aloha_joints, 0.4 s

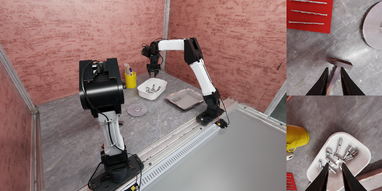R joints 12 127 117 -70 8 46, 467 -219 122, 21 -10 -97, -55 -84 -3, 34. L joints -18 85 46 -35 2 6, 275 202 54, 25 -12 -96, -43 -90 0, 32. Camera -270 375 561, 69 -47 -55, -57 -82 0
[-0.321, 1.481, 0.809, -0.610, 0.031, 0.112, 0.34, 0.213, 2.214, 2.048, -1.217, 0.132, 0.798, 0.36]

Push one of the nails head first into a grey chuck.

[-0.421, 1.780, 1.153, -0.799, -0.239, -0.727, 0.24, 0.197, 2.356, 2.189, -1.302, 0.164, 1.063, 0.35]
